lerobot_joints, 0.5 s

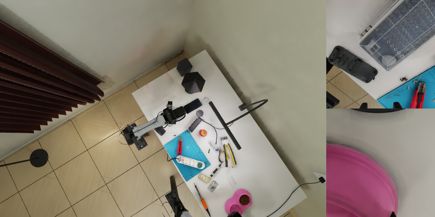R joints -39 119 86 -56 0 43, 307 -545 27, 3 0 -100, -99 -13 -3, 17. L joints -5 92 87 -86 0 -57, 274 275 183, -1 -1 -100, 79 -62 0, 26. Camera 207 216 1360, 7 12 -99, 85 -52 -1
{"right_j1.pos": -38.6, "right_j2.pos": 119.4, "right_j3.pos": 86.5, "right_j4.pos": -55.8, "right_j5.pos": -0.5, "right_j6.pos": 43.3, "right_grip.pos": 18, "left_j1.pos": -5.0, "left_j2.pos": 92.0, "left_j3.pos": 87.0, "left_j4.pos": -85.8, "left_j5.pos": 0.4, "left_j6.pos": -57.5, "left_grip.pos": 27}

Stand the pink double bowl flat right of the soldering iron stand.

{"right_j1.pos": -38.9, "right_j2.pos": 118.8, "right_j3.pos": 88.3, "right_j4.pos": -59.0, "right_j5.pos": -0.3, "right_j6.pos": 43.2, "right_grip.pos": 40, "left_j1.pos": -5.0, "left_j2.pos": 92.0, "left_j3.pos": 87.0, "left_j4.pos": -85.8, "left_j5.pos": 0.4, "left_j6.pos": -57.5, "left_grip.pos": 28}
